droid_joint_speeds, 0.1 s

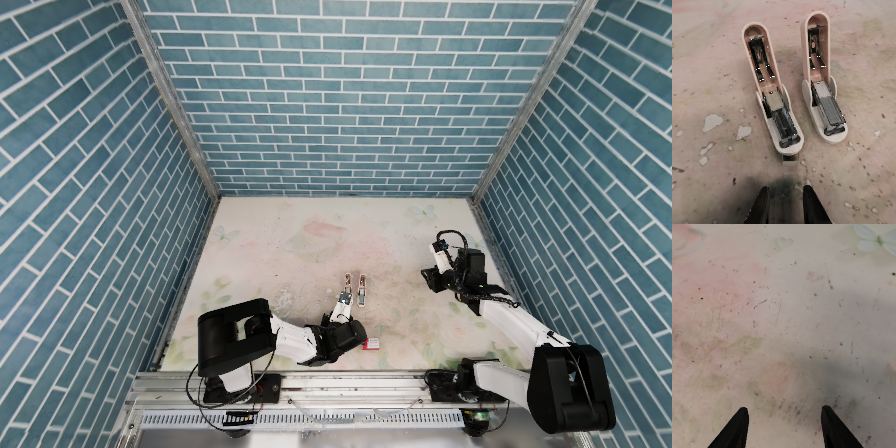R joints 2 67 30 -8 -13 -12, 317 -254 100, 68 25 -68, 34 -94 -1, 49. L joints -72 95 30 14 -41 -39, 203 26 29, 77 -25 -59, -32 -95 -1, 23. Camera -133 65 884, 63 -1 -77, -1 -100 1

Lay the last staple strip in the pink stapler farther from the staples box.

[0.00, 0.00, 0.00, 0.00, 0.00, 0.00, 0.48, 0.01, 0.01, 0.00, 0.01, 0.00, 0.00, 0.74]
